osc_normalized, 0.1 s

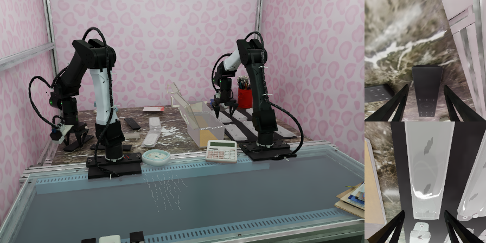R 375 -260 35, 1 0 -100, 8 -100 0, 74. L 192 465 20, 1 0 -100, 49 87 0, 66. Camera -1050 275 520, 92 -20 -32, -21 -98 0

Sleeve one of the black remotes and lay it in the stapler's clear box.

[0.000, 0.000, 0.000, 0.000, 0.000, 0.000, -0.62, 0.000, 0.000, 0.000, 0.000, 0.000, 0.000, -0.44]
